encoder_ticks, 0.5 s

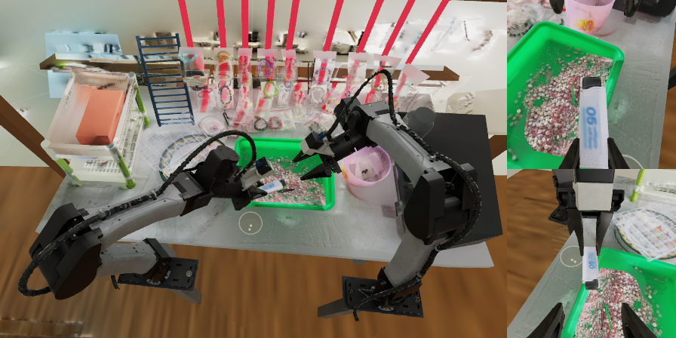R joints 22 108 91 -76 -58 -93, 267 -51 191, -34 78 -52, 92 40 -1, 54. L joints -40 69 37 -10 21 14, 221 47 134, 31 -73 -62, -90 -42 5, 25. Camera -125 49 871, 48 3 -87, 10 -99 2
2293,3276,3079,1183,1383,985,54,1591,2830,2472,1935,2286,2208,25

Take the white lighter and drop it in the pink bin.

2293,3276,3079,1183,1383,985,54,1594,2827,2488,1986,2303,2210,20
